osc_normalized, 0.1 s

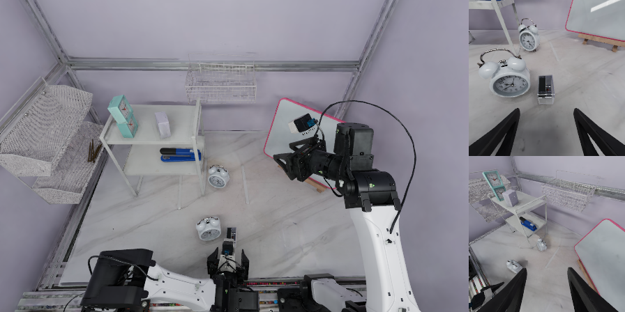R 283 -201 404, 70 56 -44, 63 -78 -1, 59. L 128 -50 81, 90 -11 -43, -11 -99 3, 80. Camera -124 -47 879, 64 -3 -77, -2 -100 1

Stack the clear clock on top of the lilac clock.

[0.000, -0.001, -0.002, -0.005, 0.002, -0.002, -0.32, -0.004, -0.001, -0.001, 0.000, 0.000, 0.000, -0.77]
